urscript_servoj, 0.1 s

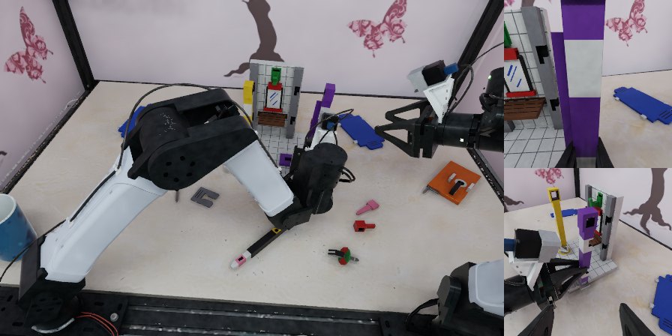R joints -15 74 43 -16 -64 -44, 318 -234 193, 52 79 -31, 84 -55 0, 58. L joints -63 137 76 58 -57 0, 374 -121 100, 99 -10 -3, -10 -99 -6, 18. Camera -193 5 543, 72 2 -69, 5 -100 3
servoj([-0.2693, 1.2893, 0.7440, -0.2718, -1.1256, -0.7643]) # right
rq_move(97) # right
servoj([-1.0958, 2.3935, 1.3250, 1.0105, -1.0023, 0.0002]) # left
rq_move(207) # left

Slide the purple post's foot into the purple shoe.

rq_move(95) # right
servoj([-1.0874, 2.4198, 1.3201, 1.0985, -1.0046, -0.0113]) # left
rq_move(254) # left
